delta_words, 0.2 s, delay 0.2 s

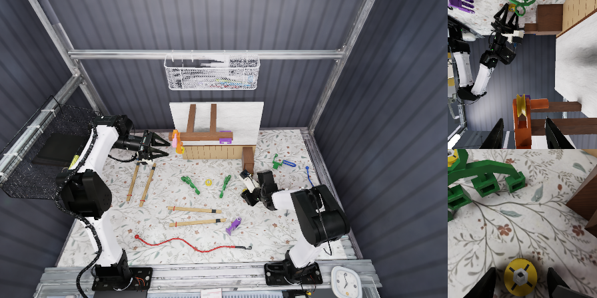R 105 876 469, -42 76 50, 77 0 64, 52. L -216 603 501, 95 31 2, -1 -3 100, 40. Camera 891, 0 77 64, 100 0 0

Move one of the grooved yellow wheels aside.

R right 0 tipaway 0 close 4 L right 0 open 1
